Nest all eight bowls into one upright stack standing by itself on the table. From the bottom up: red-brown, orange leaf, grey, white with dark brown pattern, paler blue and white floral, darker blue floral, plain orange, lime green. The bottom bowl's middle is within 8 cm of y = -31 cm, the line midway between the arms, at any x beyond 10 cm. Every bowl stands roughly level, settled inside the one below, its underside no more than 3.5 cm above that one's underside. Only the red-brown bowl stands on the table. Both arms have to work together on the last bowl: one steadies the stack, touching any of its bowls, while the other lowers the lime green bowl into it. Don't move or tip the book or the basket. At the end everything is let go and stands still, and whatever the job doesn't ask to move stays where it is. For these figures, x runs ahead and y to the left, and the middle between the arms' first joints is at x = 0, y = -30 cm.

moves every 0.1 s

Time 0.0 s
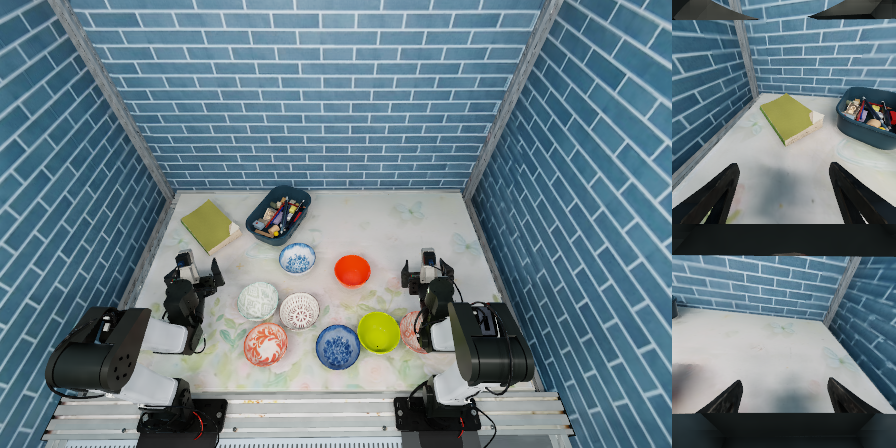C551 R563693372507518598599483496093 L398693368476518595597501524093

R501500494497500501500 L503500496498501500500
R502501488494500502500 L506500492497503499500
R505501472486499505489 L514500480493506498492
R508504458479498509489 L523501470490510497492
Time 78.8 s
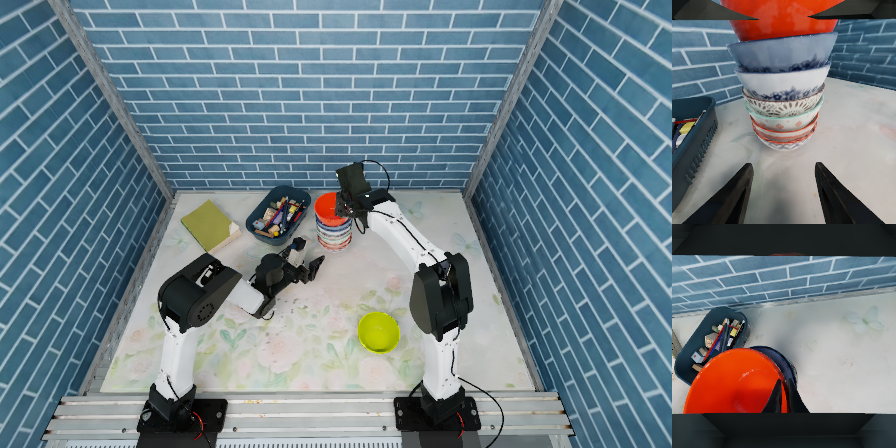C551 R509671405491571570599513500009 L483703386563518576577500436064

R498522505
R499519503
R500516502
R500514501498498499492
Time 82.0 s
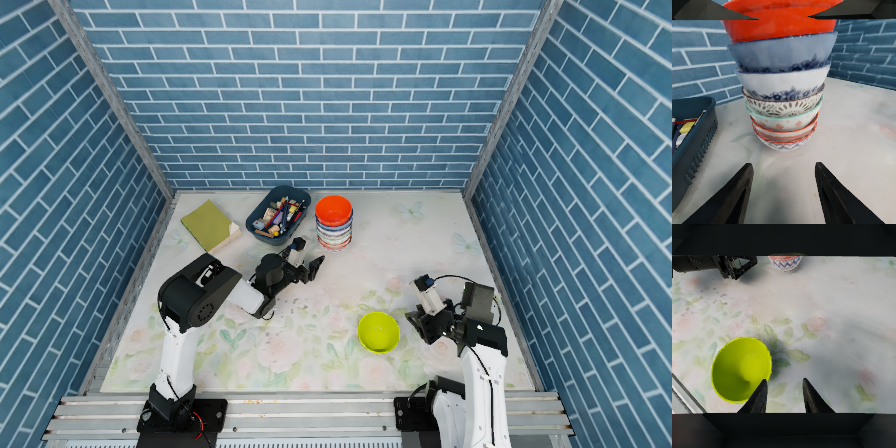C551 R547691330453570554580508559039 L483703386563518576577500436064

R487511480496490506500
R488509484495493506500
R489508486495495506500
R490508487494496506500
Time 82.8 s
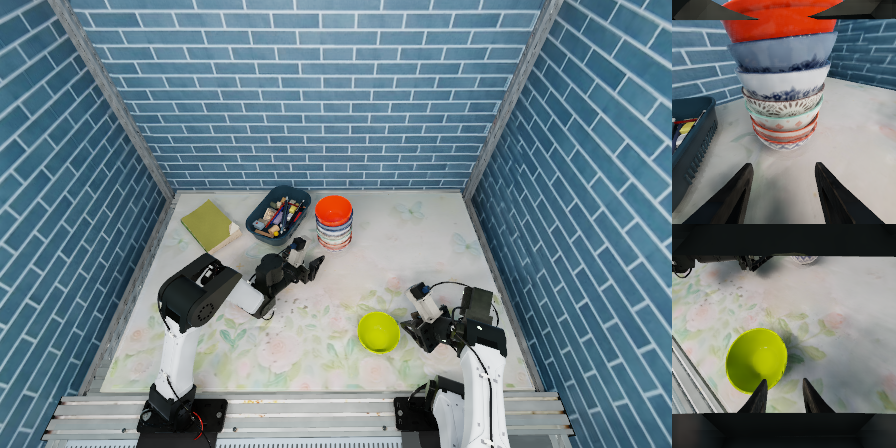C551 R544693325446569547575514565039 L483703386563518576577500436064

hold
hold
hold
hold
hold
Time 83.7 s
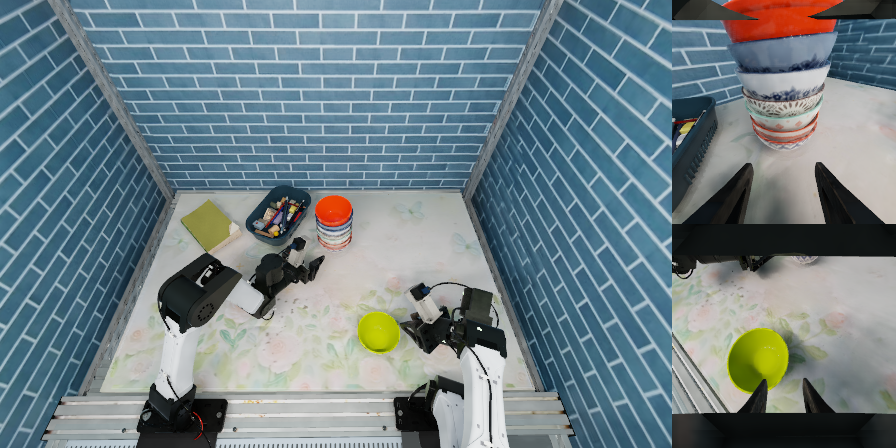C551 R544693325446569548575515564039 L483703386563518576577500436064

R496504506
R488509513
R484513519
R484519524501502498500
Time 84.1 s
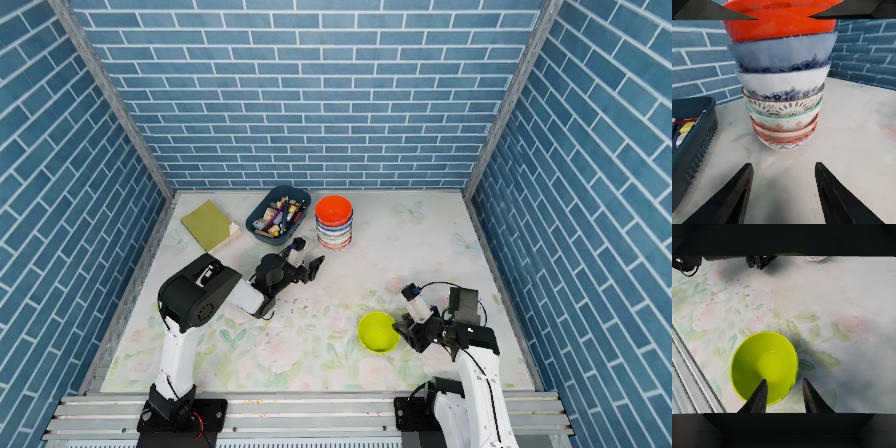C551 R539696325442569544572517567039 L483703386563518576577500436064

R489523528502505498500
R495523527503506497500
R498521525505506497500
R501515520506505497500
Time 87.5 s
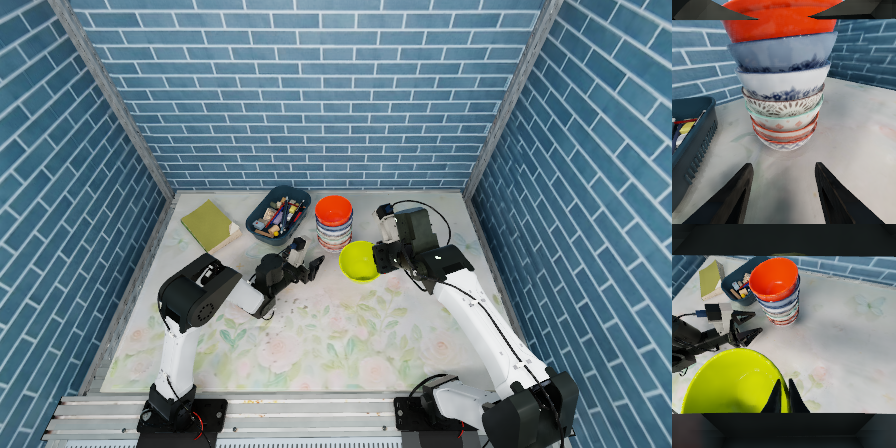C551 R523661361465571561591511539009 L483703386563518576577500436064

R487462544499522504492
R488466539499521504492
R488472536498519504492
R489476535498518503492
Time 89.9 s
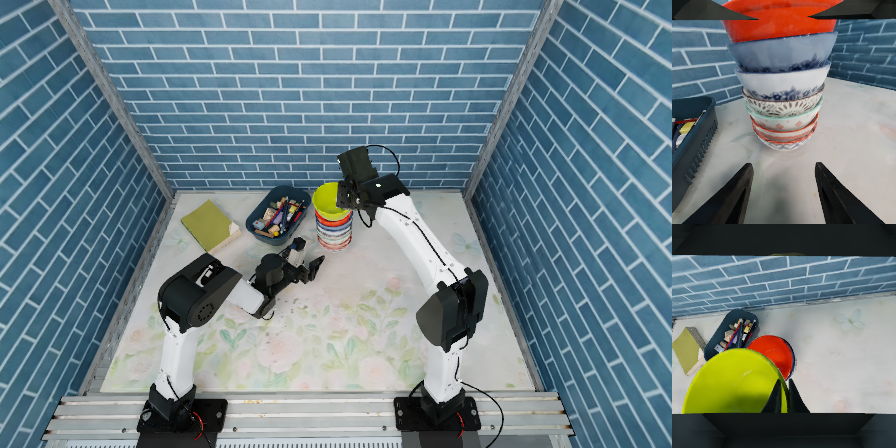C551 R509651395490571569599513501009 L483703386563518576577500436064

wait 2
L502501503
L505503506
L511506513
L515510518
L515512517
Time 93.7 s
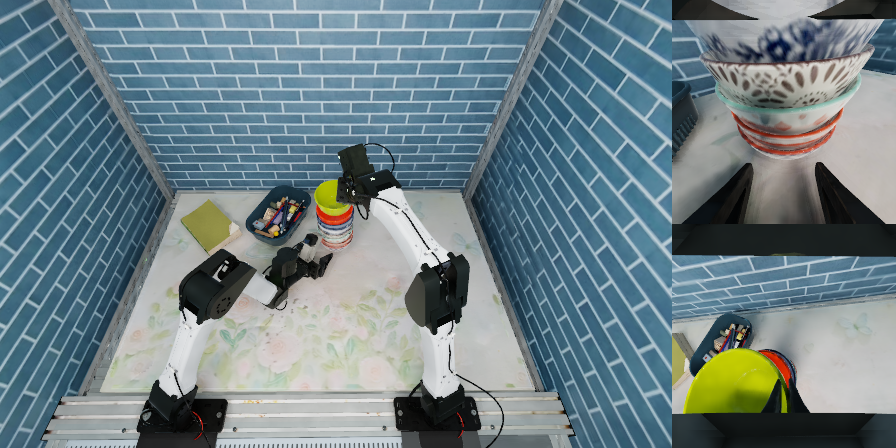C551 R510662406491574567599512500009 L489713394560526575578499438065

R498532506 L505473504508502495500
R498515506503498503492 L504476503507501495500
R500513503502498502492 L504481502505501496500
R501509501 L503486501504501498500
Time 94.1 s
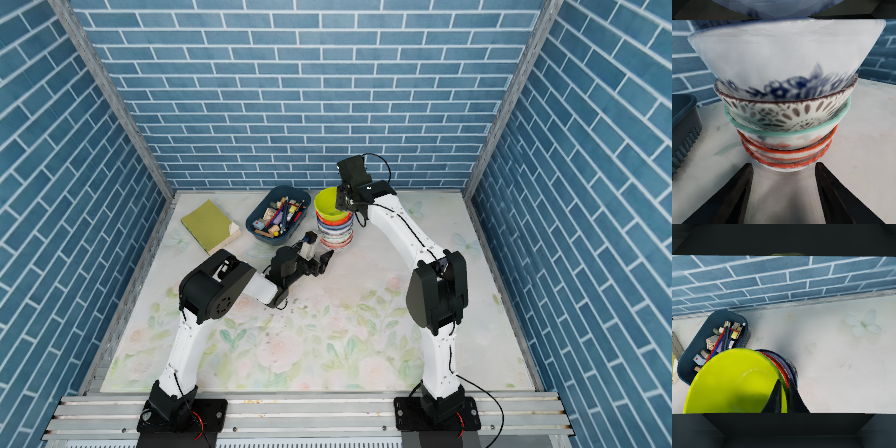C551 R509668408491572568599513500009 L490709395561520576578499437065

R501507500 L502489501
R501505499 L502490501
R501504499 L501491501
R501502499499499501514 L501492501
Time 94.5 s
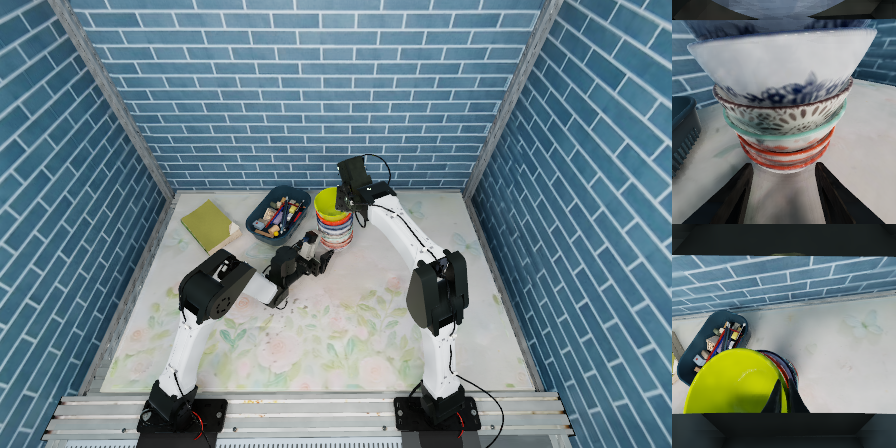C551 R509668408491572569599513500009 L490708395562520576577500437065

R501501499499499501514 L501493502
R502499499499499501530 L501493502
R502496499499499501519 L501494502
R503492497499499501510 L501494502
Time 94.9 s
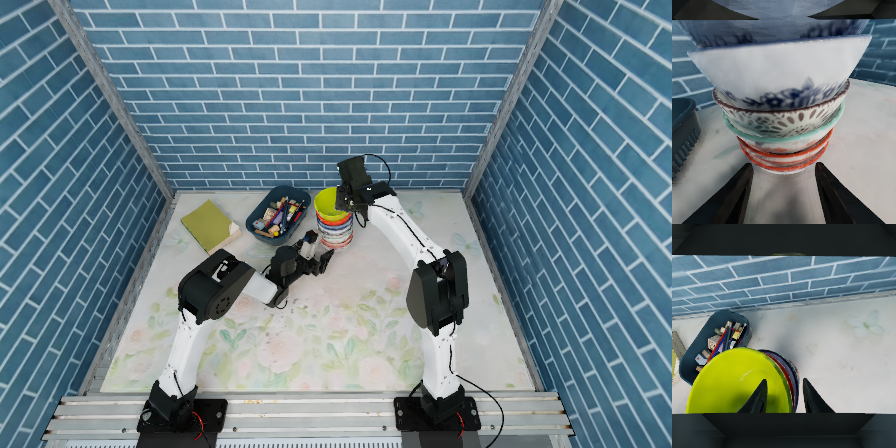C551 R509668408490572569599513501039 L490708395562520576577500436065

R503487495 L501495502
R505475488 L498494498
R506464481 L494493494
R507460465 L486490483
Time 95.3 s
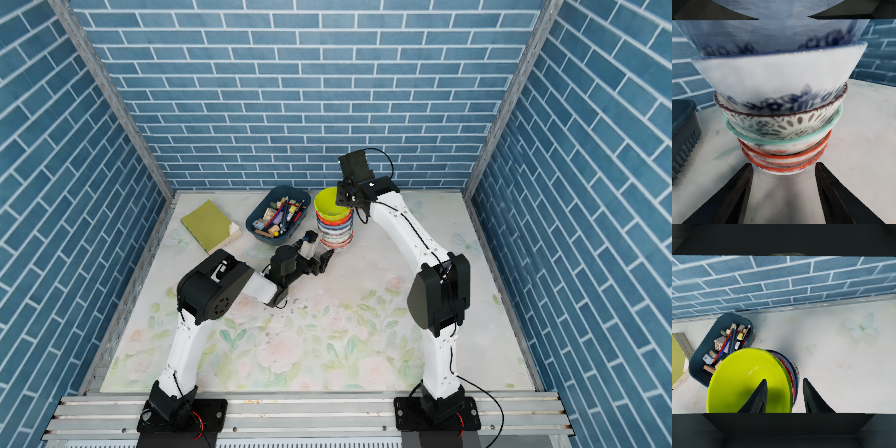C551 R509660406489571570599514501039 L490706395563518576577500436065

R508461450 L477488472
R507476442496500499500 L471495464
R505493441495501498500 L469508461496500502500
R504510456493502497500 L473517469494500503500
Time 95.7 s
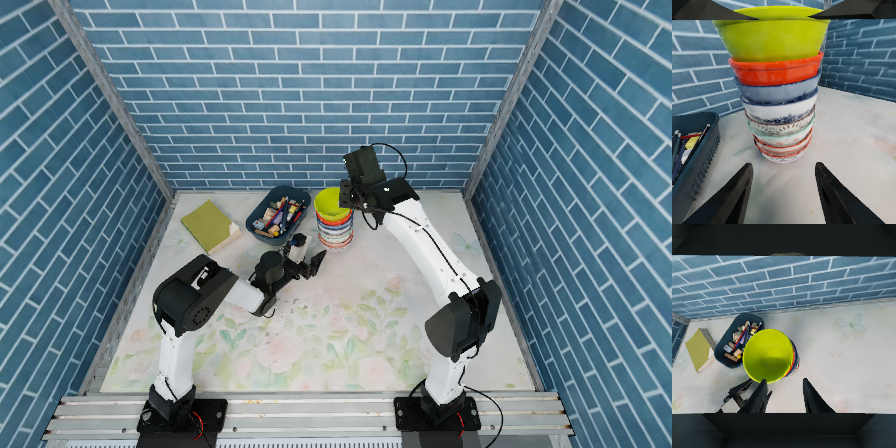C551 R510645390485568572599516504039 L483696385563512577577501436065

R505519471493503496500 L477521477493500503500
R505520486494503496500 L485522486494500503500
R505519492494503497500 L490525490493500503500
R504514495495502498500 L493527492493500504500
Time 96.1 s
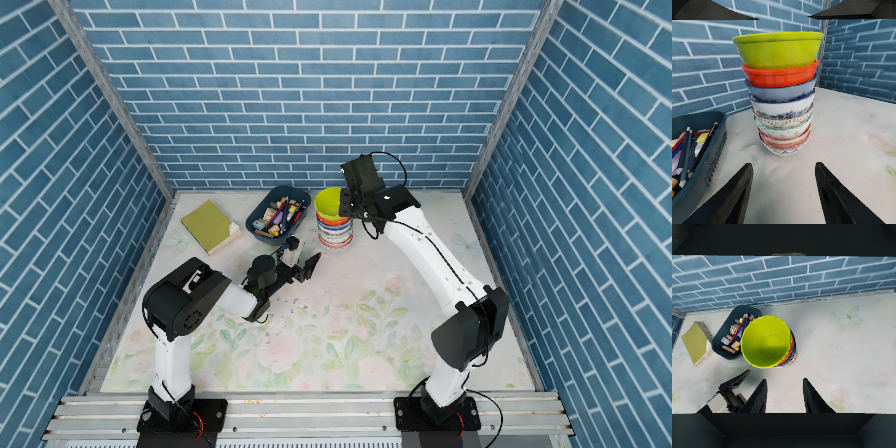C551 R510648385487570570599515503039 L481694383563511577577501437065

R504511496496502498500 L493528492493501504500
R504511496496502498500 L493528492492501504500
R504511496496502498500 L493529492492500504500
R503510497497502498500 L494526494493500504500
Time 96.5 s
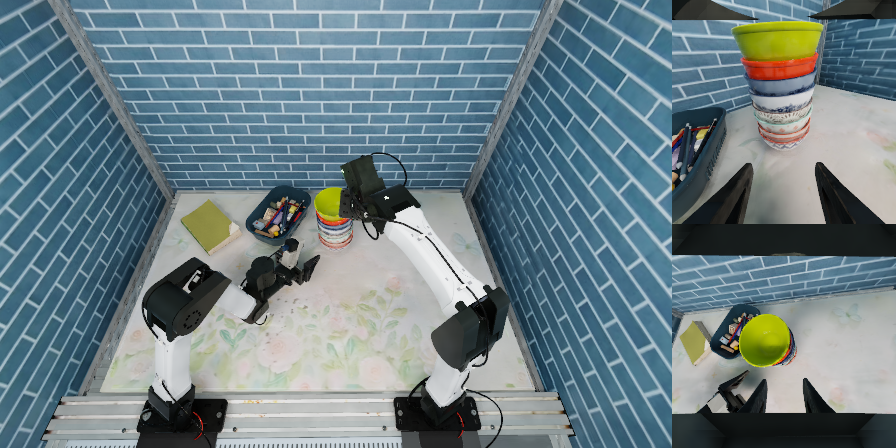C551 R511649385488571569599515502040 L480696381563513577577501436065

R502508498497501498500 L496521496494500503500
R501505499 L497517498495500503500
R500503500 L498515499496500502500
R499502501 L499513499497500502500
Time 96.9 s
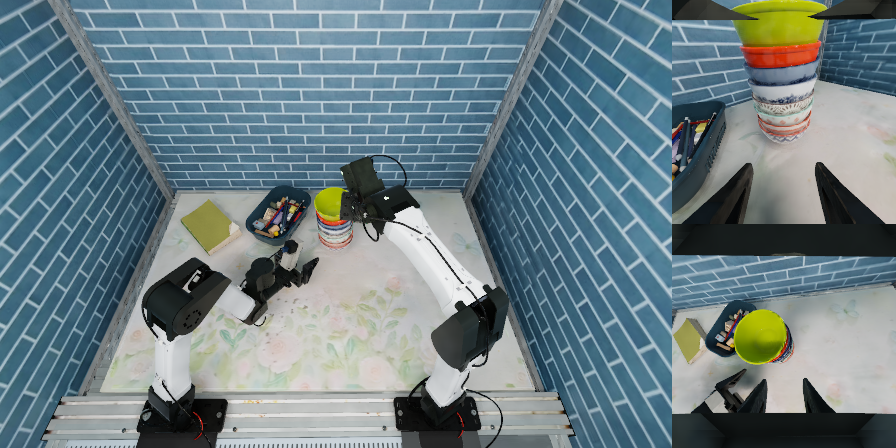C551 R512650384490573568599513501040 L479699381563516576577500436065

R498501501 L500510499
R498501501 L500506499
R498501501
hold
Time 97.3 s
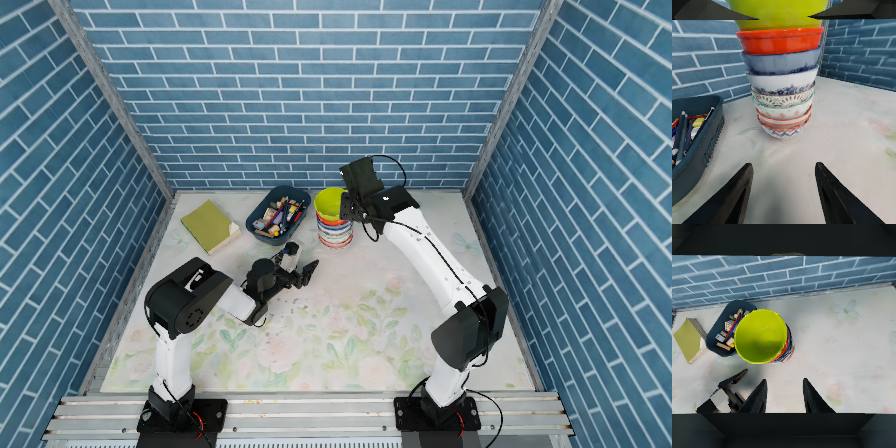C551 R511650384490573568599513501040 L479701380563518576577500436065

hold
hold
hold
hold
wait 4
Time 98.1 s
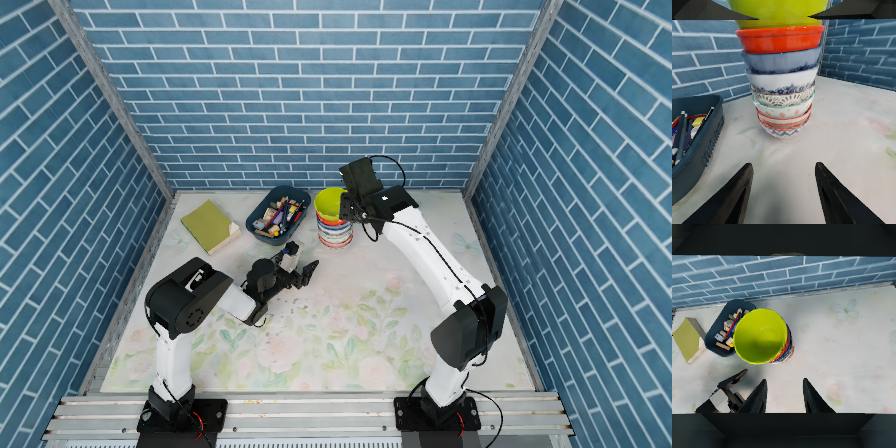C551 R511651384490573568599513501040 L479701380562518576577500436065

R500498501
R500498501
R500498501
hold
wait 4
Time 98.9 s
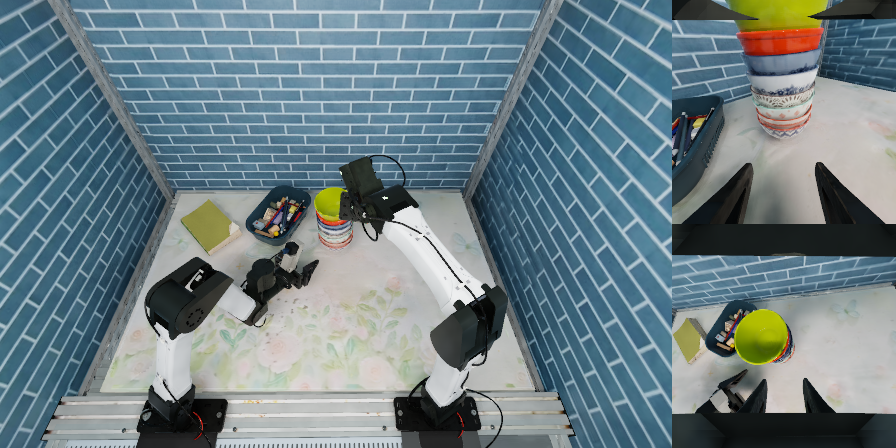C551 R511650384490573568599513501040 L479701380563518576577500436065

hold
hold
hold
hold
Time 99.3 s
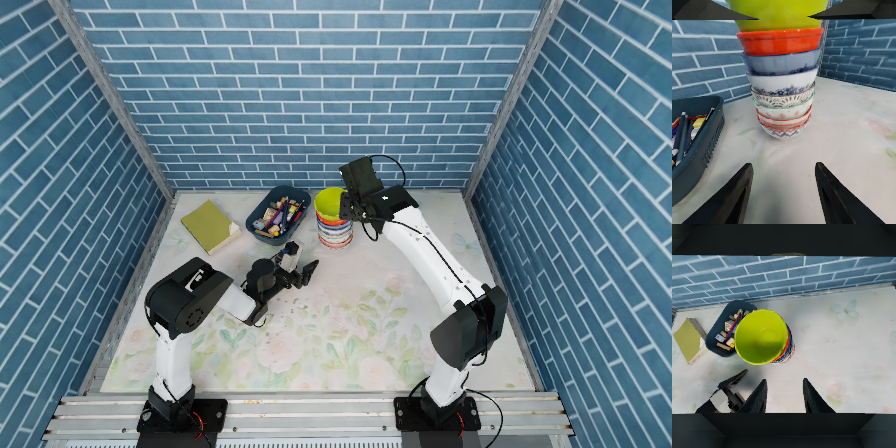C551 R511650384490573568599513501040 L479701380563518576577500436065

done
